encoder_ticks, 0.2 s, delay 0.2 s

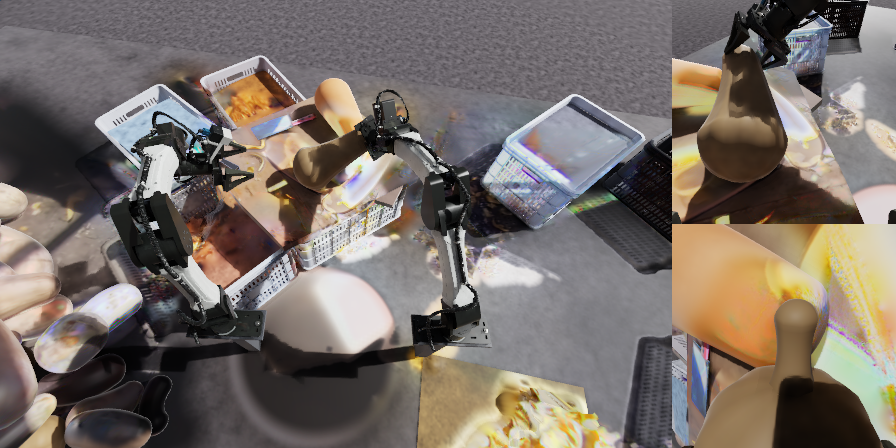R joints 21 137 122 -29 -5 70, 593 -74 484, 64 33 -69, -48 -53 -70, 82. L joints 18 99 85 -65 72 78, 369 259 614, 34 -89 -29, -93 -36 1, 94. Camera -193 -1 1268, 50 2 -87, 3 -100 0
2282,3603,3432,1720,1991,2849,82,2247,3174,3012,1311,2871,2932,94

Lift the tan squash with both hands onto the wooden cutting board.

2286,3580,3406,1616,2035,3007,45,2247,3174,3012,1311,2871,2932,94
